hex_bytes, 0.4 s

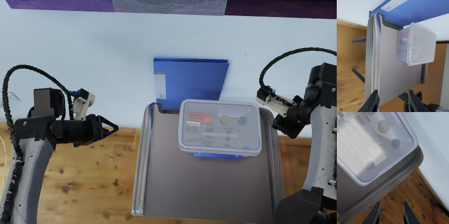R 304 729 315, -12 97 23, 66 -9 75, 30. L -177 715 289, 64 70 31, 74 -67 1, 40. Camera 919, -2 90 43, 100 2 0

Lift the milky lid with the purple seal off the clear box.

7CF8C399A90674C4C8AD1831811AD34F475B6AF92C
